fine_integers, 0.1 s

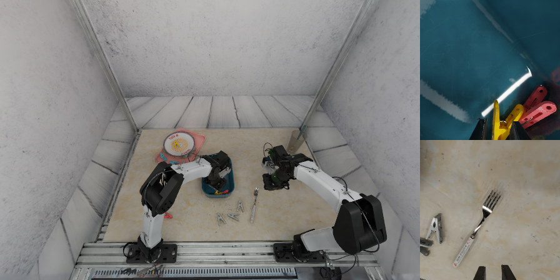R 245 -204 120, 11 18 -98, 19 -97 -16, 16. L 287 21 42, 7 -22 -97, -66 -74 12, 20. Camera -139 59 879, 67 0 -74, 0 -100 -1
24479,-20401,11955,-29516,-2702,-1818,1557,28666,2095,4223,27670,-10384,2087,1956

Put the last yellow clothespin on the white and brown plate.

24459,-20388,11947,-29516,-2704,-1813,1497,28988,1837,2065,27772,-10333,2164,1996
